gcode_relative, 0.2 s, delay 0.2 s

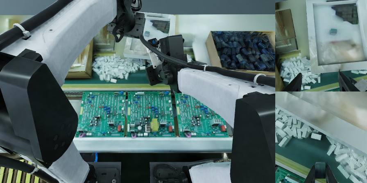R 375 -61 59, 55 25 -80, 39 -92 -2, 15. L 459 23 185, 52 -12 -85, -22 -97 0, 56. Camera 51 -4 556, 43 0 -90, 0 -100 0

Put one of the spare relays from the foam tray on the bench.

T1 G91 G1 X1.6 Y0.0 Z-7.1 A0.1 B-0.4 C0.0 S0.0
T2 G91 G1 X17.0 Y-11.3 Z-12.9 A-0.3 B-0.9 C-1.2 S50.1
